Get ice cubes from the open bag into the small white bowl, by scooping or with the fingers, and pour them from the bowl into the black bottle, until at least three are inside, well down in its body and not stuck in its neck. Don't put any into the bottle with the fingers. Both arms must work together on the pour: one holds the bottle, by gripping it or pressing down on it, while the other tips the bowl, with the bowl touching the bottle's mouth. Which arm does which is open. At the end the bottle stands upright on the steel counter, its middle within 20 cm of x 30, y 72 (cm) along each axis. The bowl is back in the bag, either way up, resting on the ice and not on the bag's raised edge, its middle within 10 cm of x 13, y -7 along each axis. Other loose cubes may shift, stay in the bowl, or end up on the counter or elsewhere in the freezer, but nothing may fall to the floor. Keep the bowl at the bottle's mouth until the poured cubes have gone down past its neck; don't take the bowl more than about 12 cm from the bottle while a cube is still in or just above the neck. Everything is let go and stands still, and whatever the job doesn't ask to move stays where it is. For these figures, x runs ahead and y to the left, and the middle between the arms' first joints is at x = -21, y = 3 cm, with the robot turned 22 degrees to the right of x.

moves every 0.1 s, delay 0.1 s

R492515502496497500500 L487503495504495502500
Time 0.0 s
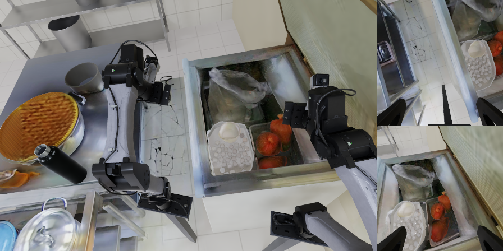C554 R569643361517552584598499481092 L451646387510587547598500478092

R484529504492495499500 L474505491507490504500
R473550506487491498494 L457506484513483507500
R465559507484489498494 L446500483520479509500
R464565510483489499492 L440498483523477511500
R463562512485489500495 L437497486524476513500
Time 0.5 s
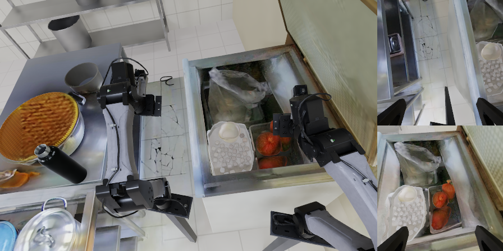C554 R559663362510568573600492495085 L436652378495583556600506501092

R462561513486489501494 L437497490523477514500
R460557513487489502500 L437497490523478515500
R458558514487489502494 L436495490523479516500
R458560514486489502495 L437493490524480517500
R457561513486488502494 L439490491524481517500
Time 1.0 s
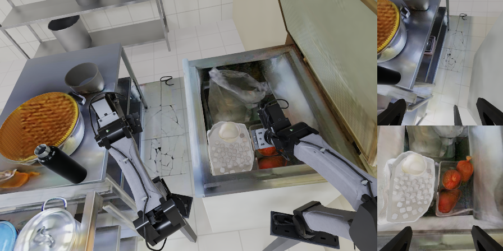C554 R544691364502585553599489513075 L410660367460567562590516541092

R457561513486488502500 L441488493525483518500
R457562513486487502494 L441485493525483518500
R456561513485487502495 L441483492525483520500
R455559515486486502494 L440480491525483521500
R453555519487485503500 L439479490526482521500
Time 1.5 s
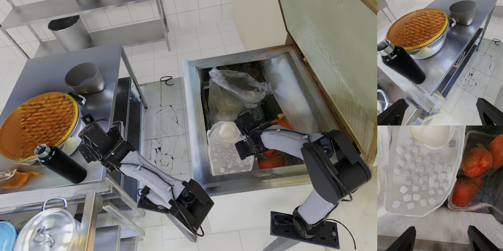C554 R531720366499596528595492530066 L387666358432547556569516570092

R460552517489487503495 L437477489526481521500
R468551512490488503500 L436476488526480521500
R477542507494492503500 L437476487525478522500
R483535506498494503500 L439473485525476524500
R486531506500496503500 L442474488521480523500
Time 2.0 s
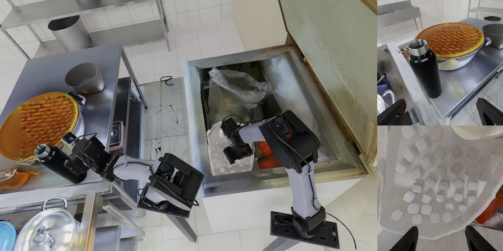C554 R521741369496599514591498541062 L364675353415530543546506588092

R488531507501497502500 L444474489518484522500
R491531505 L454472493514490520500
R492528504 L464472498511494518500
R493517504 L477464501509497517500
R494509504 L484460501508497516500
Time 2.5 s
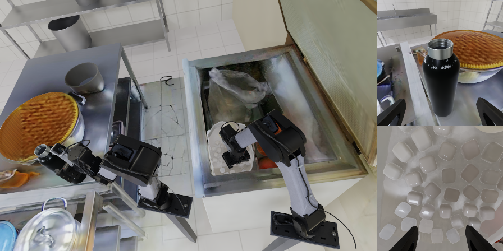C554 R520751370495599515591498542062 L350681352408520534535501594092

R495504503 L489462499506497514500
R496504501 L491468499505498511500
R496504499 L491473499504498509500
R497504499 L492475499504498508500
R497504499 L492475499504498508500
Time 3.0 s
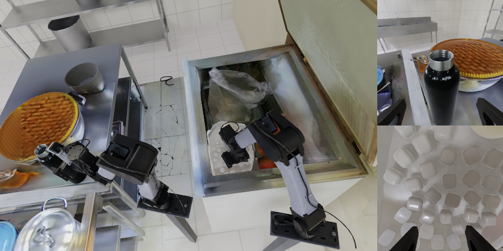C554 R519751371494598516591499542062 L349678352407515534535501594092

R497504499 L492476499504498508500
R497504499 L492476499504498508500
R497504499 L492477499504498508500
R497504499 L492477499504498507500
R497504499 L492478499504498507500
R498503498 L493478499504498507500
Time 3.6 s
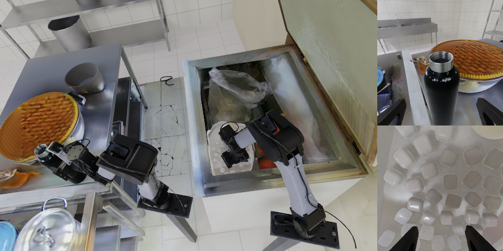C554 R519752371494599516591499542062 L348677352407514534535501594092

R500502498 L493478499503498507500
L493478499503498507500
L493478498503498507500
L493478499503498507500
L493478499503498507500
L493478499503498507500
L493478499503498507500
L493478498503498507500
L494481499503498506500
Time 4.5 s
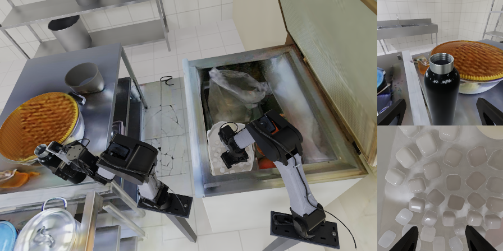C554 R518752371493599515590499543062 L348675352407512534534501594092

L496487499502499504500
L497491498502499503500
L498492499502499503500
L498492499502499503500
L498493499
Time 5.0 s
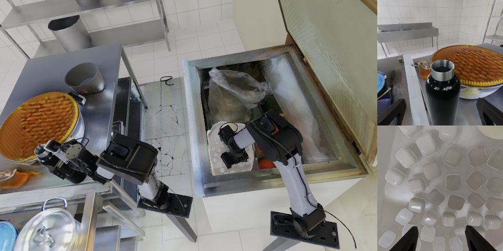C554 R518752371493599515590499543062 L347673352406509533533500594092

L498494499
L498495499
L498495499
L498496499
R498505499 L498496499
R497511498 L498496499
R497516498 L498496499
R496517500 L498496499
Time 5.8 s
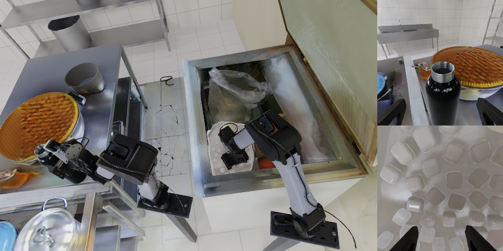C554 R519756369495599513590499544062 L347673352406508533533500594092

R494515504503501502500 L498497499
R494514506503501502500 L498497499
R494512507503501502500 L498497499
R494511507503501502500 L498497499
R495506506503501502460 L498497499
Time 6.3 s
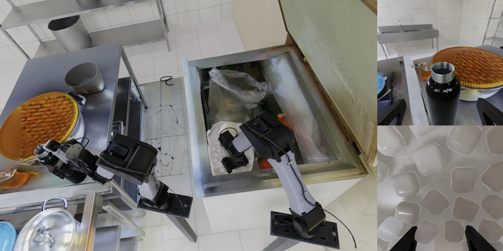C554 R518761369495599513590499544062 L347673352406508533533500594092

R497506503503501502460 L499497499
R499506500502501501468 L499497499
R500506498501501500469 L499498500
R500506498500501500469
R500489498
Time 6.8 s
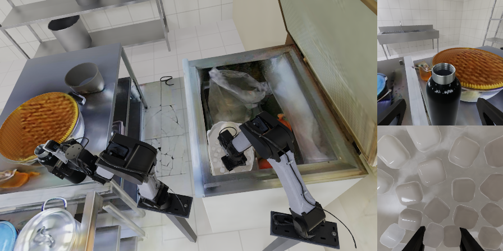C554 R518761370494599515590499544042 L347672351406507533533500594092

R500472498
R500449499501502500490
R499426501
R499422523504502502490
R502432538503503501490
R505458554
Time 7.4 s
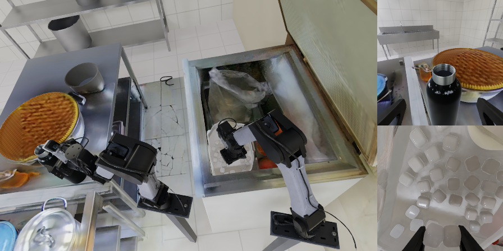C554 R515742376492598518590500544042 L346672351406507533533500594092

R513477560
R516495559496501498490
R517508553494500497490
R514518547494499497490
R510521548495499498490
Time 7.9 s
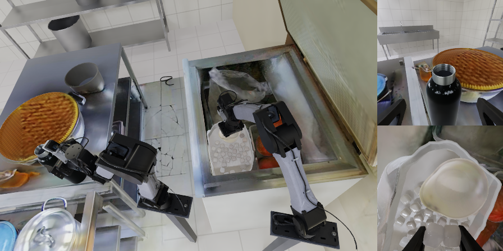C554 R517737406492597521592499540042 L346672351406507533533500594092

R508536530496499499490
R508549513496500499490
R508548496495500499490
R504539499
R501517507502500501514
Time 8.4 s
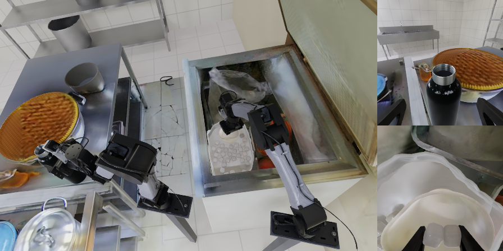C554 R520755411494599514591500541043 L346672351406507533533500594092

R499502513505501502511
R498495514506501502509
R499494512505501502500
R500495510504501502500
R500495509503501501500
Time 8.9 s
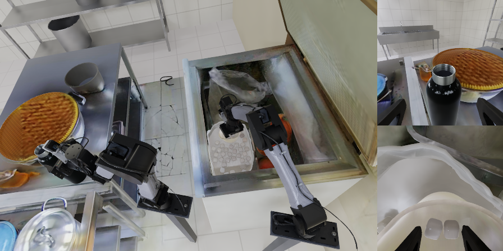C554 R519756412494599515591500541053 L346672351406507533533500594092

R501479508501501500500
R501463508499501499500
R500446496494502498500
R501437481490502496500
R500449454487502495500
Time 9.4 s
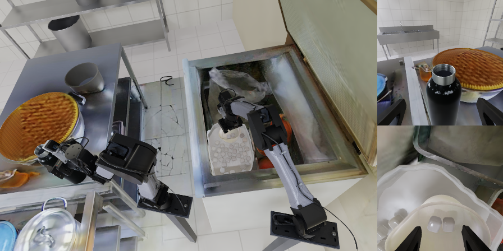C554 R519748414494599513591500541053 L346672351406507533533500594092

R497456437487503494500
R492464426489503495506 L495503502501500502500
R489472426491503495506 L489505505502501505500
R491479429492504496507 L482507509503501508500
R493482434494505496500 L478503511504501513500
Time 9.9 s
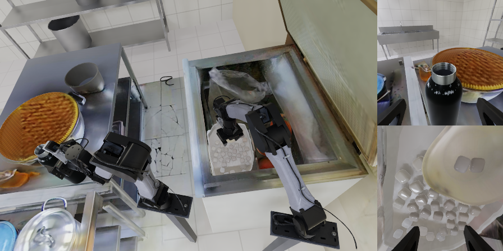C554 R516742385503600492591500542060 L343677353406507533533500594092

R492485438495506497505 L475494512505501514500
R489487440495506498500 L474487512505501513500
R489496455498506500500 L475482512504501511500
R491504469500506501500 L475484512502501508500
R494511486502506502500 L478493510501500503500
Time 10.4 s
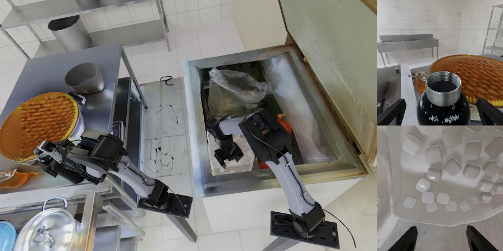C554 R514744360510598481591499541064 L331675358406494533533500594092

R495514497504505502500 L481501508
R496519502504504502500 L487506505
R499525499502503501500 L491510504498500497500
R503523496500503499500 L495512503498501496500
R505516493499503498500 L498513502498501496500
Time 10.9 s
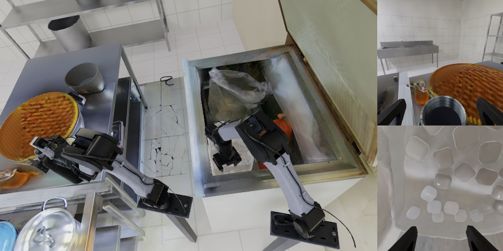C554 R512751361506599485592500539064 L326672360406489533533499594092

R504506494499503499500 L499514501498501496500
R504502495 L500514501498501495500
R505502494 L500513501498501496500
R505502493498502499500 L500512501498501496500
R505502493498502498500 L500512501498501496500
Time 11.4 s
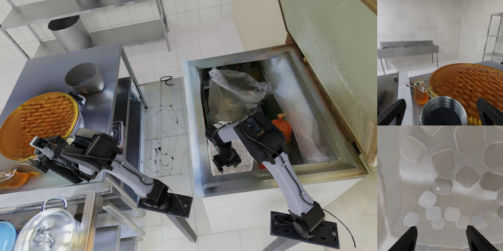C554 R512752361506599485592500539064 L325673360406490533533499594092

R505502492498502498500 L500512501498501496500
R505502492498502498500 L500512501498500496500
R505502493498502498500 L500512501498501496500
R505502493498502498500 L500512501498501496500
R505502493498502498500 L500512501498501496500
R505502493498502498500 L500512501498501496500
R505502493498502498500 L500512501498501496500
R505502493498502498500 L500511501498500496500
R505502494 L500509500498500497500
R504501495 L500506500
R503501496 L501505500
R503501496 L501504500
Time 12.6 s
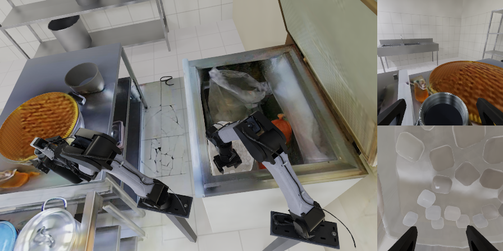C554 R512752360506599484593500537064 L325675360406492533533500594092

R503501496 L501504500
R503501496 L501504500
R503501496 L501504500
R503500497 L501504500
R502500498 L501504500
R502500498 L501504500
R502500498 L501503500
R502500498 L501503500
L501502500
L501502500
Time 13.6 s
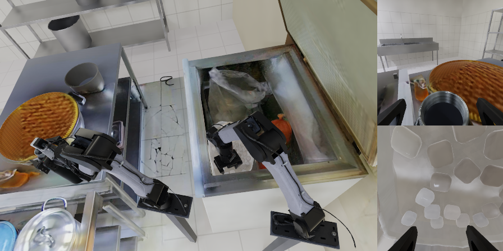C554 R513752359507598484593500537064 L325675360406493533533500594092

L501502500
R501505499 L502501500
R501511498 L503501500
R501517498 L504500501
R500520500 L505500501
R498520503 L505499501
R496519506503500502500 L504498501
R495516507503500503500 L503497501
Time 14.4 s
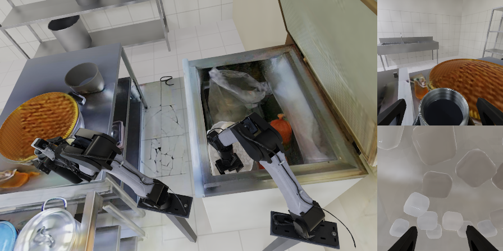C554 R514758357509598481593499537064 L325676360406494533533500594092

R495514507503500502500 L503496501
R495509506503500502460 L503496500500501501460
R494506506503500502460 L503496500500501501460
R495505506503500502464 L503496501500501501460
R494505506503500502465 L503498501500500500477
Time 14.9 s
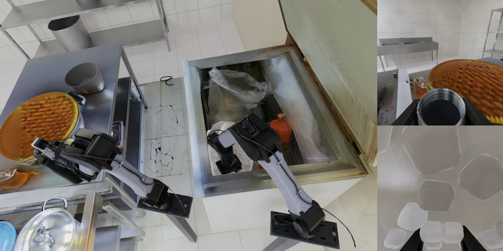C554 R514761357509598481593499537046 L326675360406493534534500594052

R495505506503500502466 L503499501500500499480
R495506506503500502466 L503499501500500499480
R495505506503500502490 L503499501500500499480
R495489506503500502490 L504486500
R495473506503500502490 L504473500
R495450507506502503490 L505454499
R495427508509504503490 L506434499
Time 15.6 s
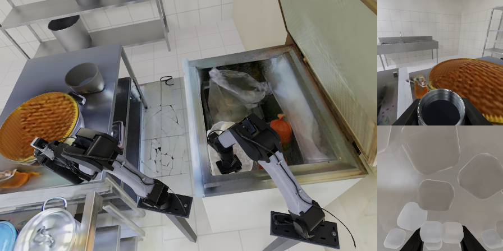C554 R515760356509598480593498536046 L326675360406498534534500594052

R495420529513507505490 L507416500502500505490
R496426548515509505490 L508399502503500510490
R502451562514509503490 L522392508505505514490
R510470574513510501490 L536390515506510516490
R514481579513509500490 L555404525507516517490
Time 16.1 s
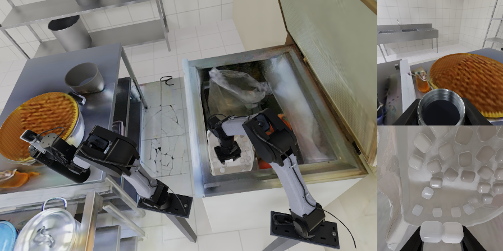C554 R513738372500600494597501526046 L330662359407509534534499594052

R515492578511507499490 L566418533507521516490
R516499573509506498490 L573432537508524515490
R515498572509505498490 L576445536507524513490
R514504570510505499490 L576450534507524512490
R514511567511506499490 L576449532508524512490
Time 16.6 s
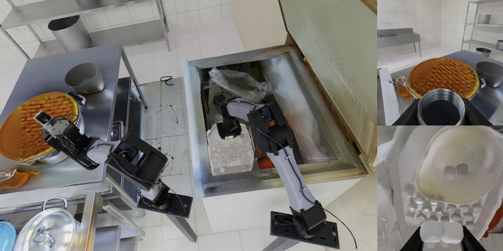C554 R516738402498600507599501514046 L354652373418508557557498582052

R512530546511506499490 L576445530510524513490
R510544529510506499490 L577443529511523513490
R505540518510505499490 L576445529512523513490
R501533520512504500490 L576447528512523512490
R500516523512503501514 L574449525512522511490
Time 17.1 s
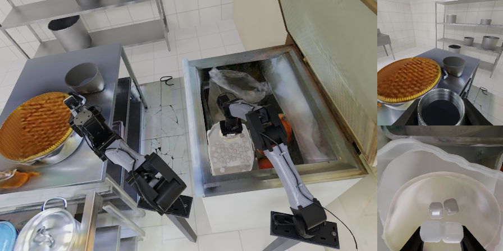C554 R520754408500600510600499507046 L381648387438507578579498562052

R498503524511502501508 L574450523512521509490
R498481522510502501506 L573449521513520509490
R500465517508502500500 L571449519514519508490
R504447516509503501500 L566447518515517508490
R506429517512504502500 L563443517516516507490
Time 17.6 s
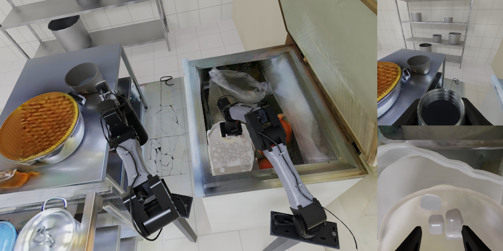C554 R519755409499599513600500506053 L411648401468510594595498533052

R514420519518508505500 L562438516518515507490
R520419524525512508500 L561433517519515506490
R528432526529516510491 L551431516521513505490
R529444532532517511491 L541431513521510503490
R527461535533517511477 L527432507522506502490
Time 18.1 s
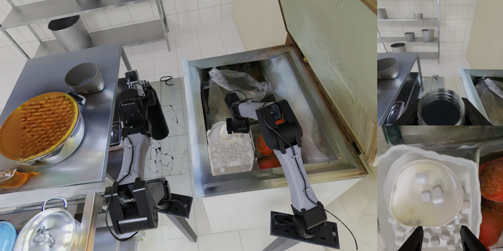C554 R529739404496597523600505494045 L436648411492514599600499508052

R525471538534516511481 L520430504523503502490
R514481540530511508490 L510428499524501502490
R504485543526507506500 L504428497524500501490
R494486546523504504500 L500427495525499501490
R492497539519503503500 L500428495524499501490
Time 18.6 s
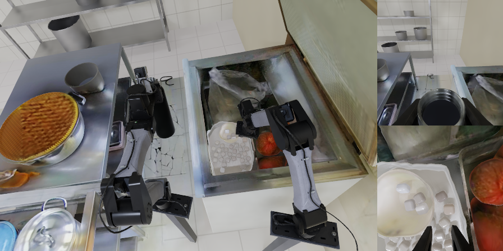C554 R535742406493591541597515483026 L441649413497515599600499504052

R495501529513502501500 L500429495524499501490
R498499523510502500500 L500429495524499501490
R499489523511502500500 L500429495524499501490
R498483525512502501500 L500430495524499501490
R498483524512502501500 L500429495524499501490
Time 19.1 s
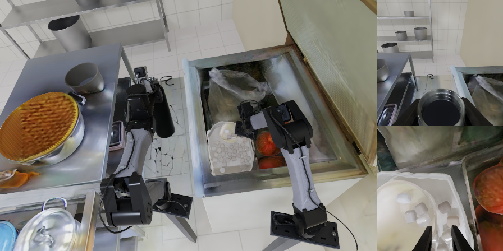C554 R534746408493590543597516482026 L441648413497515599600499504052

R498484522511501500500 L500429495524499501490
R499484521510501500500 L500429495524499501490
R499485520510501500500 L500429495524499501490
R499485520510501500500 L500430495524499501490
R499485520510501500500 L500434494523499501490
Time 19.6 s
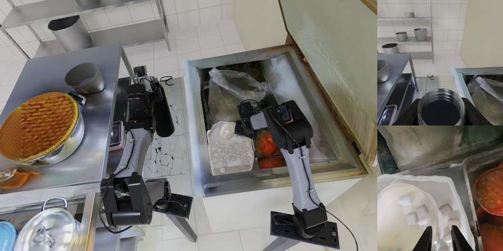C554 R534746408492590544597517482026 L441645414496512599600499504052

R499485520510501500500 L501445494521499501490
R499485520510501500500 L501454493518499501490
R499486518508501500500 L501457493517500501490
R499488515507501500500 L501457493517500501490
R499490512505500500500 L502457493517500501490
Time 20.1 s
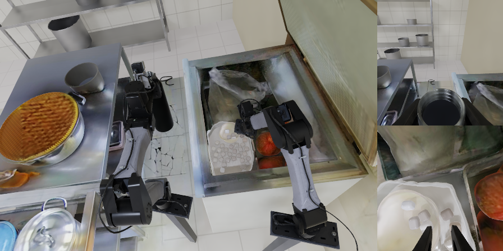C554 R534745411493588548597517482026 L441642414495508600600500505052

R499491510504500500500 L501457493517500501490
R498491509504500501500 L501457493517500501490
R498491509504500501500 L502457493517500501490
R498491509504500501500 L502457493517500500490
R498492508503500500500 L502457493517500500490
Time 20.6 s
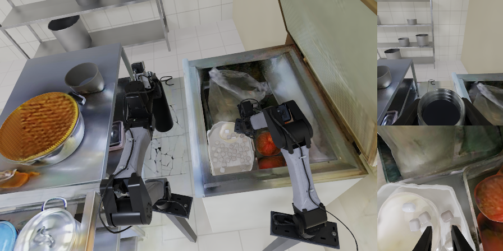C554 R534744412493587549597517482026 L441642414495508600600500505052

R498492507 L502457493517500500490
R499492507 L502457493517501500490
R498492507 L502457493517501500490
R498492507 L502457493517501500490
R498492507 L502457493517501500490
R498492507 L502457493517501500490
R498492507 L502458493516501500490
R498493507 L502463494514501500490
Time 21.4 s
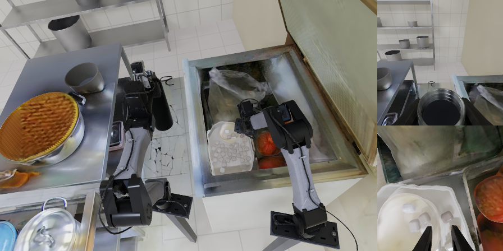C554 R534744412494587549597517482026 L441638413495504600600500505052

R498493506 L502471497511501500490
R499495503 L501479499509500500490
R499496502 L501483499507500500490
R499497502 L501484499507501500490
R499497502 L501484499507501500490
R498504502 L502484499507501500490
R497512503 L501484499507500500490
R496519504 L501484499507500500490
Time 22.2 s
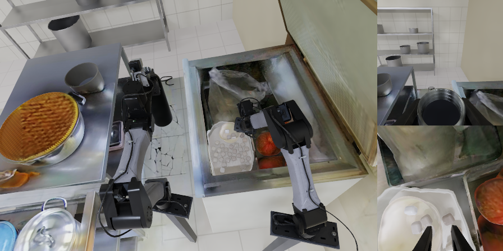C554 R534743414493586551597518482026 L441635413495500600600500505052

R495527503500501500500 L501484499507500500490
R495529501 L501484499507501500490
R496525500 L501484500507501500490
R497516501500501501474 L501484499507501500490
R499509502501501501474 L501484499507500500490
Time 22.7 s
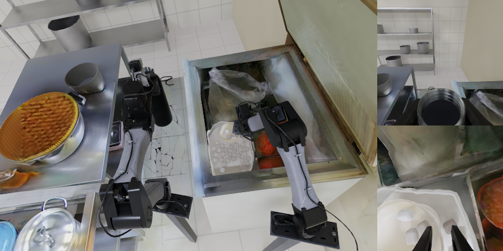C554 R533751414494586550597517482009 L441635413495500600600500505052

R499506502501501501491 L501484499507500500490
R500509498 L501484499507500500490
R500509498 L501484499507501500490
R500509498 L501484499507501500490
R500495498 L501484499507500500490
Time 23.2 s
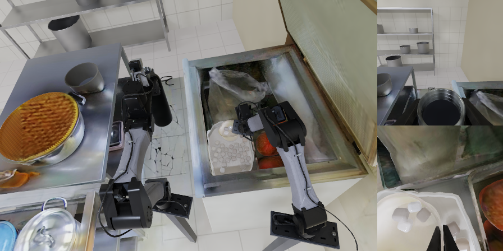C554 R533750415494585552597518482005 L441635413495500600600500505052

R500482498 L501484499507500500490
R502460501 L501484499507500500490
R503438504 L501484499507501500490
R506424517506494505496 L501484499507501500490
R507422527512488509496 L501484499507501500490
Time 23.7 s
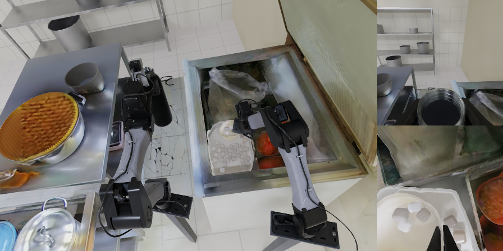C554 R533740415494586551597518483005 L441635413495500600600500505052

R514433533515483513496 L517484498506503500490
R518444534515479514496 L532484497506506500490
R513445538517476515496 L552485496505510500490
R507437542521473516496 L560485494504511499490
R500432542523472517496 L562486494502510499490
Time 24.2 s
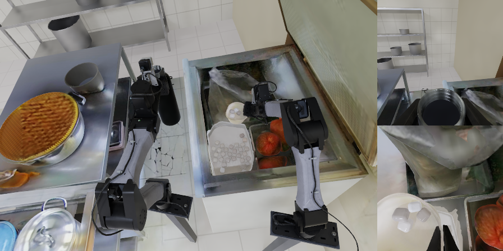C554 R543722429473575561594533502004 L457634412508499600600500492052

R498436537522471517496 L560489495501509499490
R495443528521471516496 L559495498499508499490
R492452520518471516496 L559505501496508500490
R489461510516476504496 L561510503495508501490
R486461506516481494496 L562508502495508500490
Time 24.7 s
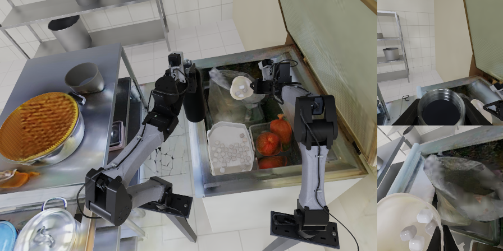C554 R546697445446549569584541536004 L486630408528498596596500472052

R483456501516486486496 L562508502496509499490
R482448500518490482496 L563509501496510499490
R479438497520492479496 L557521500496511498490
R479425495523494478496 L552531500497513498490
R481412496526495477496 L537542500497513497490
